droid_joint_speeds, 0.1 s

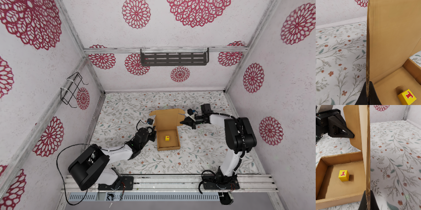R joints 6 108 60 -16 -70 -58, 351 -111 109, 6 95 -32, 99 -9 -6, 2. L joints -40 81 24 33 -12 -7, 311 82 114, 82 -43 -39, -46 -89 2, 2. Camera -126 41 891, 63 1 -78, -1 -100 -2

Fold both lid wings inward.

[0.00, -0.01, -0.02, 0.01, 0.00, 0.00, 1.00, -0.45, 0.25, 0.30, -0.32, -0.99, -0.46, 1.00]
